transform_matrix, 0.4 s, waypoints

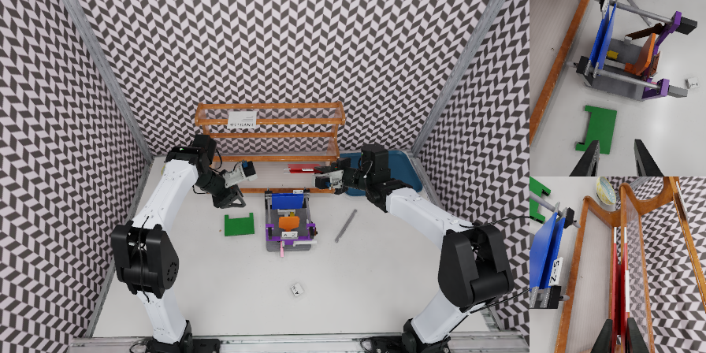R 454 -94 218, 57 73 -38, 57 -2 82, 14. L 367 148 196, 7 -58 -81, -96 -26 11, 33. Camera -104 64 875, 64 1 -77, -1 -100 -2
right matrix: -0.589 0.570 0.573 0.454 0.686 -0.022 0.727 -0.094 0.427 0.821 -0.379 0.218; gripper: 0.014
left matrix: 0.270 -0.960 0.068 0.367 -0.771 -0.258 -0.582 0.148 0.576 0.105 -0.811 0.196; gripper: 0.033

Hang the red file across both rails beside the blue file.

right matrix: -0.426 0.825 0.371 0.413 0.654 -0.003 0.757 -0.071 0.626 0.564 -0.538 0.247; gripper: 0.000
left gripper: 0.034
